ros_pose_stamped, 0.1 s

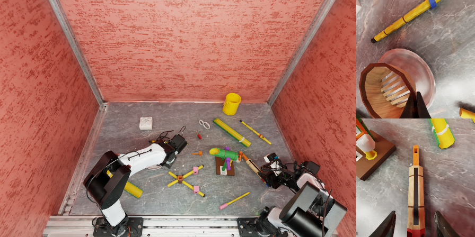R 227 -367 57, 60 38 -70, 52 -85 -1, 49. L 295 135 63, 41 21 -89, -40 -84 -38, 5. Camera -116 61 883, 63 -1 -77, 0 -100 1
right_pose: {position: {x: 0.2275, y: -0.3674, z: 0.0570}, orientation: {x: -0.888, y: -0.249, z: -0.371, w: 0.108}}
right_gripper: {position: 0.0490}
left_pose: {position: {x: 0.2952, y: 0.1354, z: 0.0626}, orientation: {x: -0.942, y: 0.241, z: -0.176, w: 0.156}}
left_gripper: {position: 0.0050}

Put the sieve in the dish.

right_pose: {position: {x: 0.2275, y: -0.3671, z: 0.0572}, orientation: {x: -0.888, y: -0.249, z: -0.371, w: 0.108}}
right_gripper: {position: 0.0489}
left_pose: {position: {x: 0.2985, y: 0.1343, z: 0.0455}, orientation: {x: -0.942, y: 0.242, z: -0.173, w: 0.155}}
left_gripper: {position: 0.0000}
